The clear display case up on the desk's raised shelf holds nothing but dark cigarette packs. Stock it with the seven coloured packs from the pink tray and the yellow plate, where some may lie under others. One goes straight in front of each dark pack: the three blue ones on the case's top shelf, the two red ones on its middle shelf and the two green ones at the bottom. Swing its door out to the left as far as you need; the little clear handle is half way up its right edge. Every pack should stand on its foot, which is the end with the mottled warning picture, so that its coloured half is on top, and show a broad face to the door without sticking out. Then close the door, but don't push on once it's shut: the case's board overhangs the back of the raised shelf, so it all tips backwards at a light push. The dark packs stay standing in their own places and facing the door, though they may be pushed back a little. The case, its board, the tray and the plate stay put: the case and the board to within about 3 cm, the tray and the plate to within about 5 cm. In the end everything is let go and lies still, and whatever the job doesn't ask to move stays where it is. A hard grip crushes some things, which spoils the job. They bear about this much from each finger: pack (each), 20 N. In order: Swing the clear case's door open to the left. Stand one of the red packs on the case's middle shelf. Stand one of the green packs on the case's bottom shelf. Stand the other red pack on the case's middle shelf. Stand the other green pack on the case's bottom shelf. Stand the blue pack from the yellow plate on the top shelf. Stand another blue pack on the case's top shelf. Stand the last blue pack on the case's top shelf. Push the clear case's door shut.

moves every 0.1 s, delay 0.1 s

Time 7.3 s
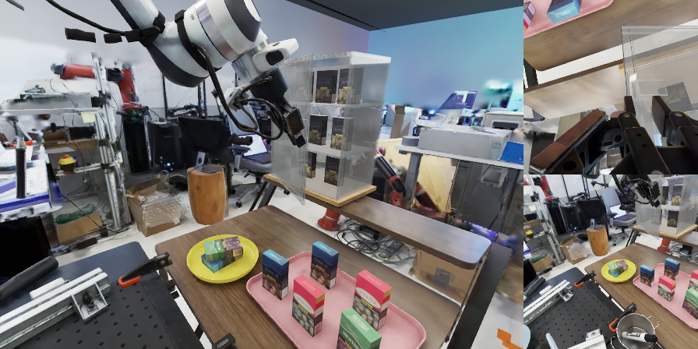C519 R521531394551585514474500597022e422427305

R501500498500500499477
R501500498
R501500498
R501500498
R501500498
R501500498
R501500498
R501500498
R500500498
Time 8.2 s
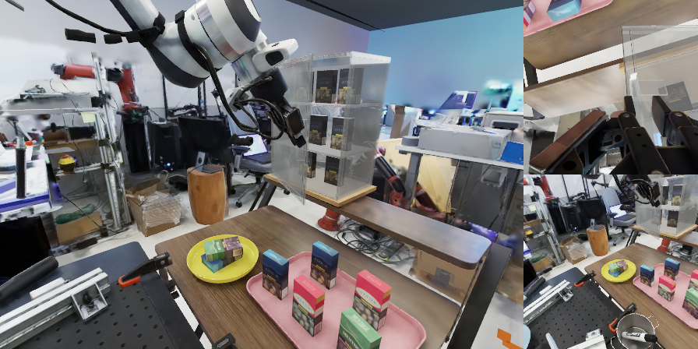C519 R521531394551585514473500596022e421427305

R500500498
R485500497500508500490
R470500497500515500490
R464500496500517501490
R455500498500520501490
R450500500500521501490
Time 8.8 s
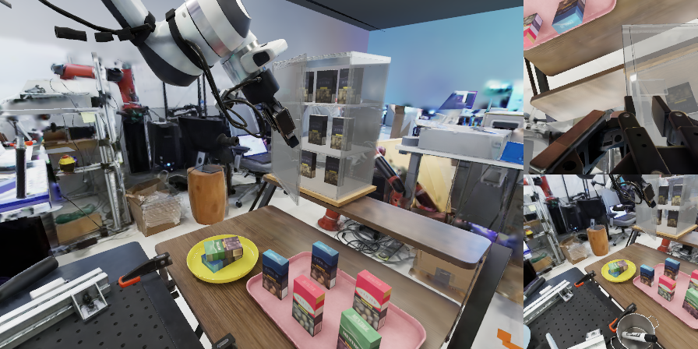C519 R516531394553584508484500599022e418426305

R454500501500519501490
R452500504500520501490
R450499507500520501490
R455499508500518501490
R453499512501519501490
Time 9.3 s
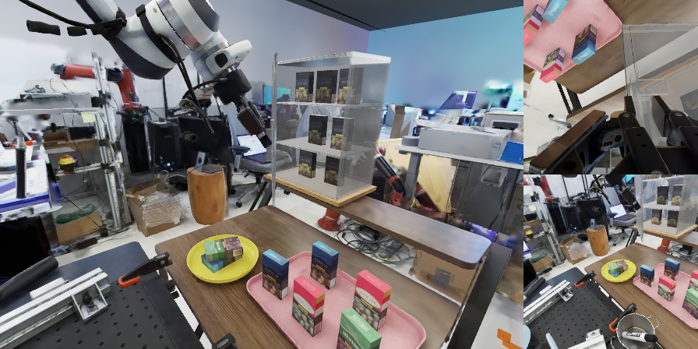C519 R501531394554584495509500600022e412424306

R451499515501521502490
R456499515500519502490
R455499519500520503490
R454499522500521503490
R459499521500519503490
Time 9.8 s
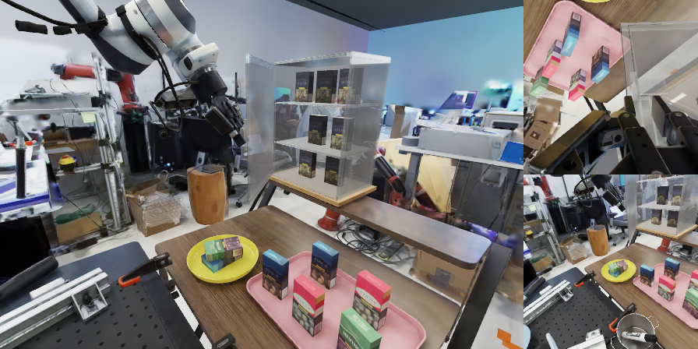C519 R487531397553583484531499595022e410425309

R458499526500521504490
R456500530500522504490
R460500529500520504490
R460500533500522504490
R460500537501523504490
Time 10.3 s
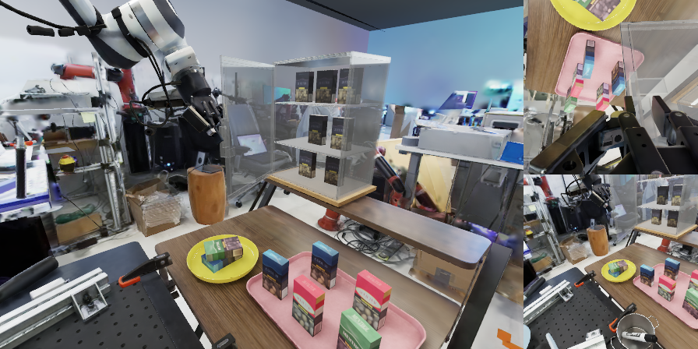C519 R475531403549583473550499586022e413427315

R464500535501521504490
R465500539501522505490
R467500540501521505490
R469500541501520505490
R477500533501515505490
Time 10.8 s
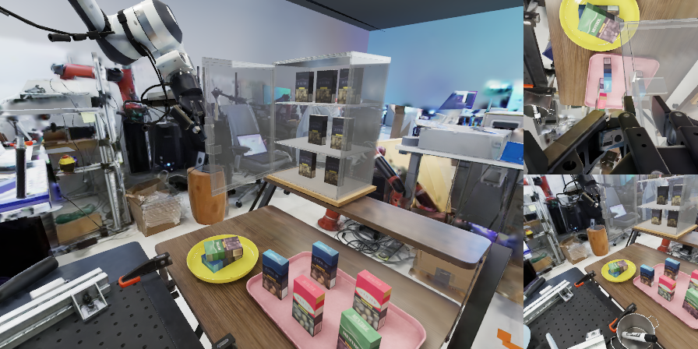C519 R463531413541583461571498571022e418434327

R481500531501513505490
R484500529502512505490
R485500528502511505490
R487501527502510505490
R489501525502509505490
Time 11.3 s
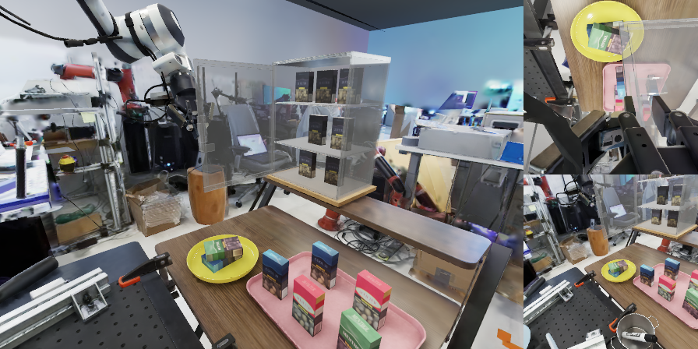C519 R458531419536583457579498561022e420440335

R490501523502508505490
R491501522502507505490
R491501522502507504490
R492501521502507504490
R493501519502506504490
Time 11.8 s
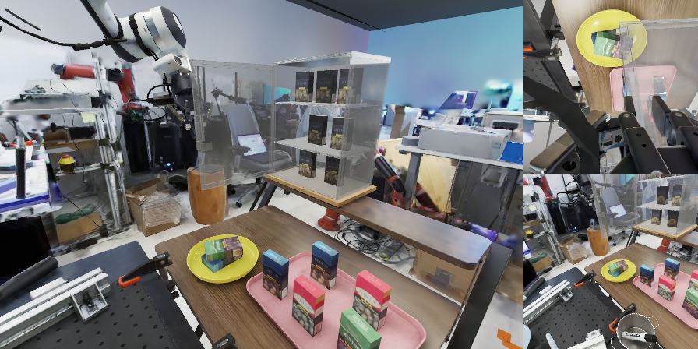C519 R455531423532583454584498555022e421445340

R495501516502504504490
R496501513502503504490
R497501512502502504490
R497501511502502504490
R497501511502502504490
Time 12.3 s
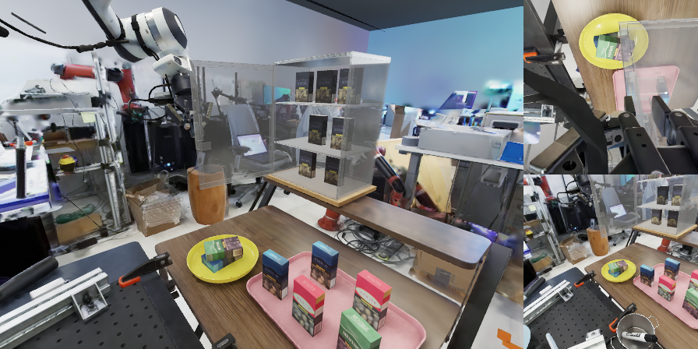C519 R454531425530583453586498552022e421447343

R497501510502501504490
R498501508501500504490
R498501505501500503490
R498501503
R498501501
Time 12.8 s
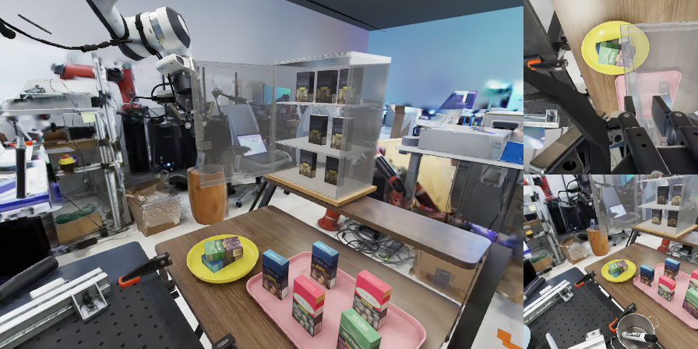C519 R454531427527584454587499549022e422449344

hold
hold
hold
hold
hold
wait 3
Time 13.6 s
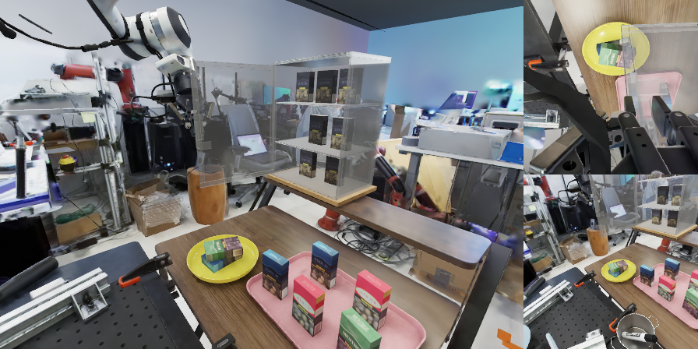C519 R454531428527585454587500550022e422449344

hold
R499501500500499500517
R499501500500499500517
R499501500500500500517
R499500498500501499511
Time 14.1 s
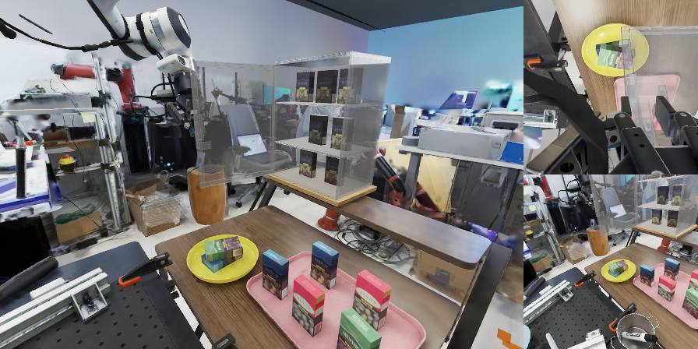C519 R454531428527585454586501552034e422449344

R499499497
R499498497
R499498497
R499498497
R499498497
R499498497
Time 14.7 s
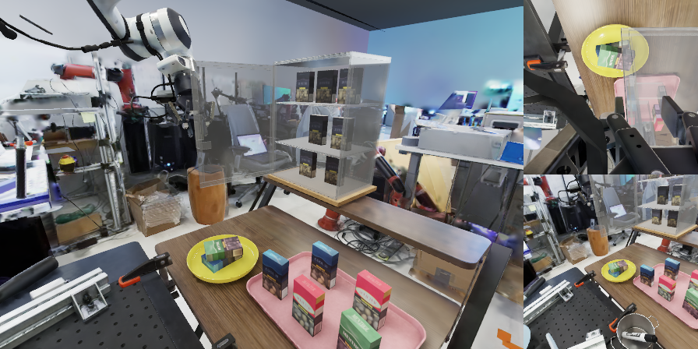C519 R454532428527585454586501552040e422449344

R499498497
R499498497
R499498497
R499498497
R499498497
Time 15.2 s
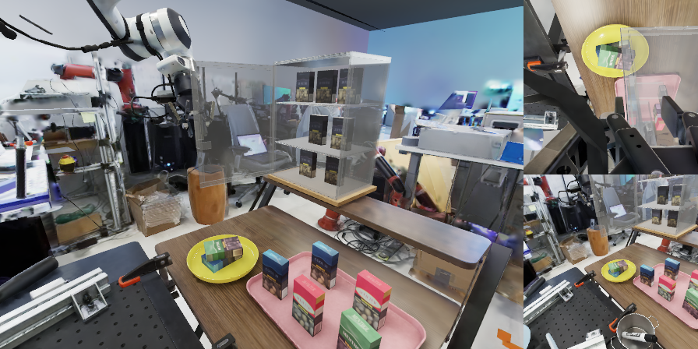C519 R454532428527585454586500550040e422449344

R499499498
hold
hold
hold
hold
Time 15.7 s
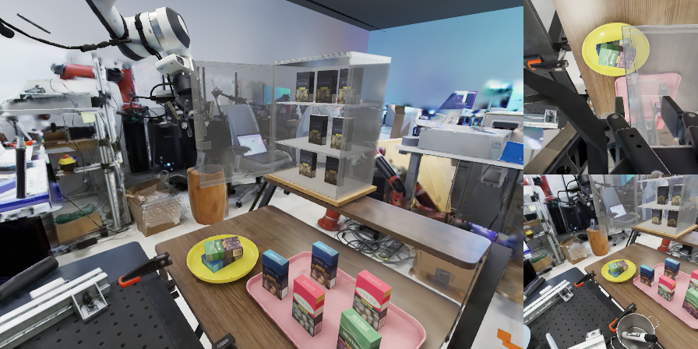C519 R453531428527585454586500551040e421448344

hold
R493500513
R486500526
R470486519504497502500
R458475509508494504500
R458473491511494504540
R464472476513495503540
R470475464513497502540
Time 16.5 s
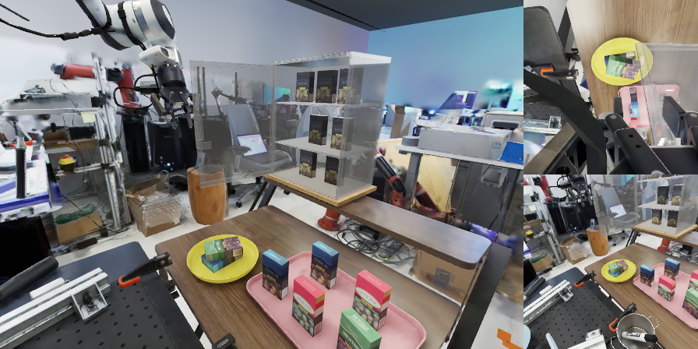C519 R441525431527588461583499555047e417445341

R481484465510498501534
R484492460512500500525
R484497459515501500516
R483499454517502501506
R489497463513502500500
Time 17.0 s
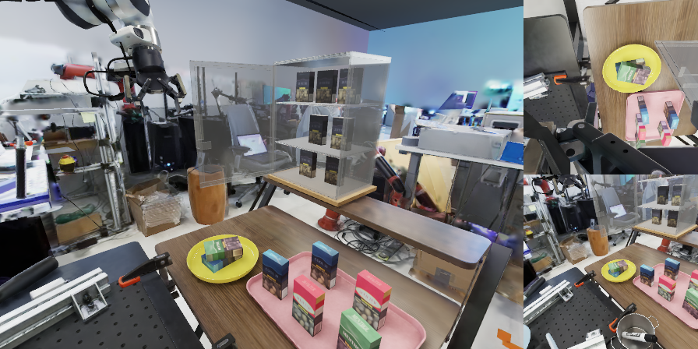C519 R432519420525593474583493555086e408429321

R501498461515503500500
R511501462518503501500
R517503465518503502500
R526503463518504502500
R529502465519505503500
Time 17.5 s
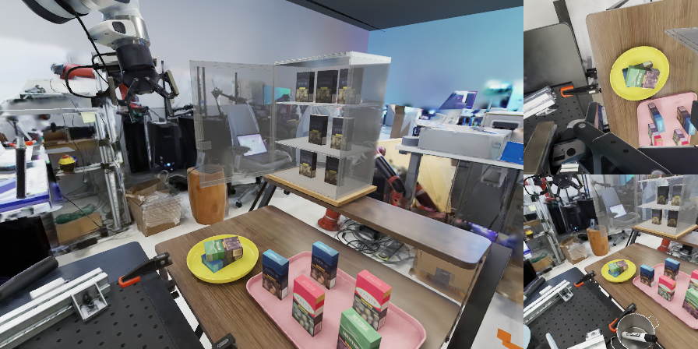C519 R433520406522597489587486547086e394422301

R528502469519504503500
R530503471520504504500
R531504472520504504500e481502462
R530504474519504504500e487503467
R530505475519505505500
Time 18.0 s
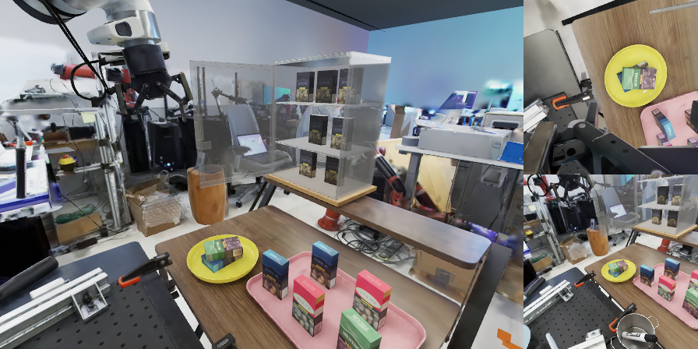C519 R445524393516598508592482535086e385421286

R529506478519505505500
R527506481518504505500
R528507481518505505500
R529508482519505505500
R528507484518505504500
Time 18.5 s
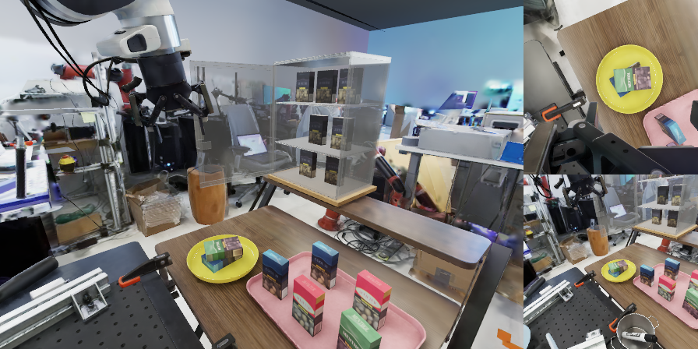C519 R457528382509596527597485521086e384422278

R531509483517506504500
R532510483516507504500
R533509485515507504500
R535512485514508505500
R538514486514509505500
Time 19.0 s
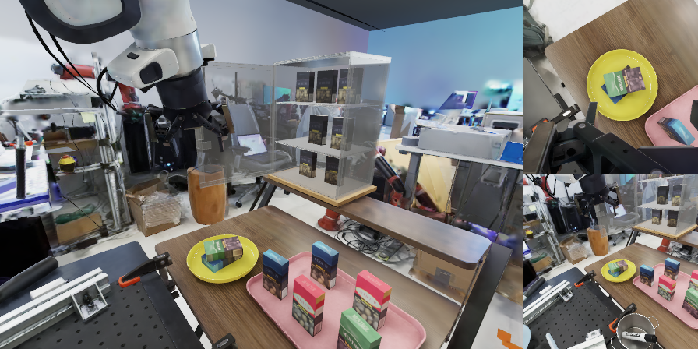C519 R467533373505590544599490508086e389422273

R540517486513510505500
R542521485511511504500
R544523484509512503500e534497524
R546524484508512503500e534497530
R547526484507513502500
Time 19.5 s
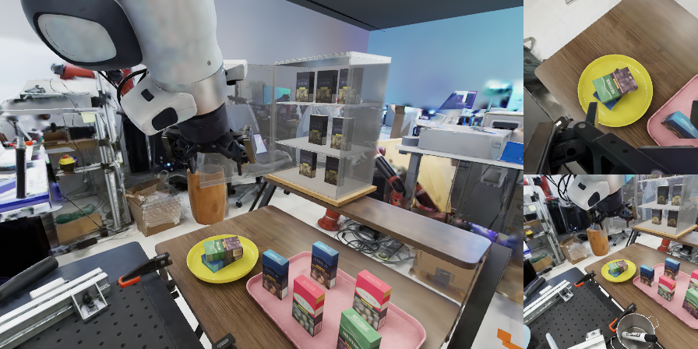C519 R477540365504581559600501492086e398422271

R548528483506514502500
R546530484505514501500
R543532483503515500500
R542533482502516500500
R539533482501515499500
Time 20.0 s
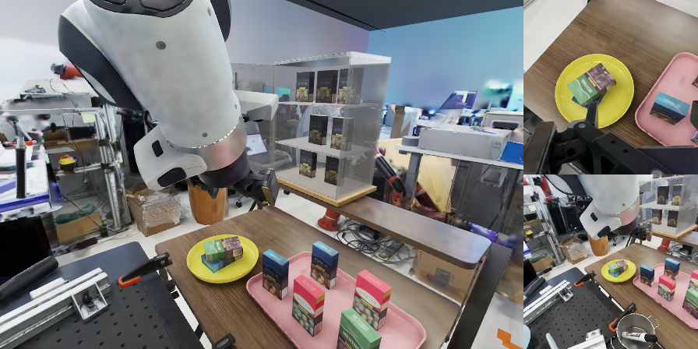C519 R488552355513574566595511469086e408422281

R538534480500515498500
R538536479499516497500
R536534480499515497500
R535536478498516496500
R535538475497518495500
